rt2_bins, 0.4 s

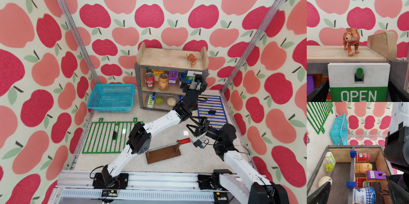R 264 -147 235, 49 87 0, -1 0 100, 93. L 464 -159 394, 96 -15 24, -15 -99 -1, 90. Camera -94 55 867, 62 1 -78, 2 -100 0

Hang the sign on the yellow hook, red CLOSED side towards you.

0 128 128 128 128 128 128 0 128 128 128 128 128 128 156
